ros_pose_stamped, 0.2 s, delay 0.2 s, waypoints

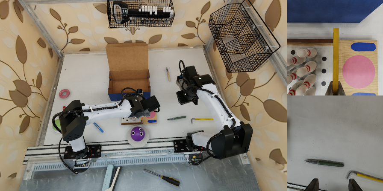R 221 -266 144, 17 5 -98, 25 -97 0, 40. L 200 -30 87, 42 -6 -90, -3 -100 5, 6. Camera -141 -33 889, 48 -2 -88, -6 -100 -1
right_pose: {position: {x: 0.2206, y: -0.2657, z: 0.1437}, orientation: {x: -0.988, y: -0.126, z: -0.087, w: 0.013}}
right_gripper: {position: 0.0401}
left_pose: {position: {x: 0.2002, y: -0.0303, z: 0.0873}, orientation: {x: 0.976, y: -0.008, z: 0.218, w: 0.027}}
left_gripper: {position: 0.0059}

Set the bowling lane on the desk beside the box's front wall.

right_pose: {position: {x: 0.2198, y: -0.2658, z: 0.1445}, orientation: {x: -0.988, y: -0.127, z: -0.091, w: 0.012}}
right_gripper: {position: 0.0396}
left_pose: {position: {x: 0.2114, y: -0.0199, z: 0.0953}, orientation: {x: 0.969, y: 0.001, z: 0.249, w: 0.005}}
left_gripper: {position: 0.0000}
